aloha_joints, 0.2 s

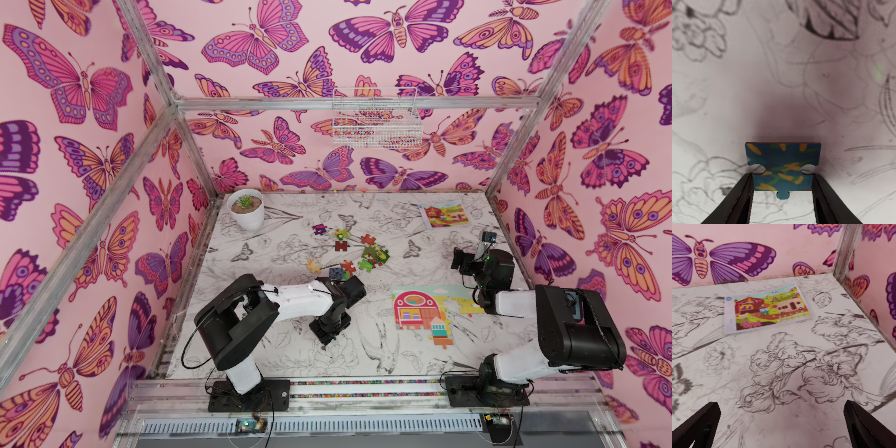R joints -8 86 21 41 0 2, 379 -357 94, 90 -13 -42, -16 -99 -3, 92. L joints -53 96 50 -43 0 -92, 158 96 13, 0 -2 -100, 64 -77 1, 44. Camera -137 90 879, 63 -1 -77, -2 -100 0
[-0.918, 1.671, 0.866, -0.754, 0.002, -1.608, 0.48, -0.134, 1.510, 0.375, 0.708, 0.009, 0.029, 1.00]

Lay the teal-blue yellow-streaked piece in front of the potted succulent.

[-0.913, 1.540, 0.863, -0.744, -0.003, -1.590, 0.44, -0.134, 1.510, 0.375, 0.708, 0.009, 0.029, 1.00]
